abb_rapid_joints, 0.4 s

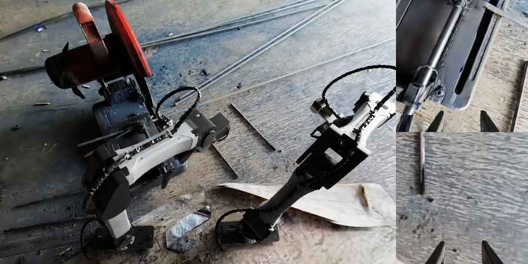R joints -52 120 109 -77 -26 -84, 308 -491 128, 36 24 -90, 53 -85 -2, 38. L joints -53 102 89 -82 -32 -103, 255 18 158, 37 37 -85, 75 -66 4, 37. Camera -101 -32 842, 52 -3 -86, -5 -100 0
T_ROB_R: MoveAbsJ [-52.4,120.3,109.2,-77.5,-25.6,-83.7], vmax, fine, tool0;
T_ROB_R: g_MoveTo 38.2;
T_ROB_L: MoveAbsJ [-52.8,102.0,88.6,-81.7,-31.6,-103.5], vmax, fine, tool0;
T_ROB_L: g_MoveTo 37.4;

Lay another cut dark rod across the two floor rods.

T_ROB_R: g_MoveTo 38.4;
T_ROB_L: MoveAbsJ [-44.8,90.2,77.4,-84.1,-31.0,-105.4], vmax, fine, tool0;
T_ROB_L: g_MoveTo 37.6;
